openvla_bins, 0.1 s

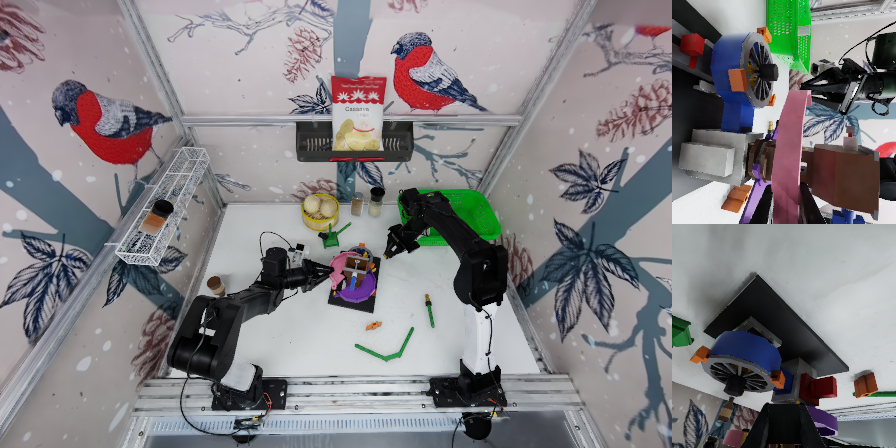R 184 98 919, -43 65 62, 56 73 -39, 19. L -21 153 859, 91 -8 40, 26 -65 -72, 16. Camera 901, 1 -65 -76

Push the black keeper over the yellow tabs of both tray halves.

129 130 130 126 128 128 0 128 128 128 128 128 128 0
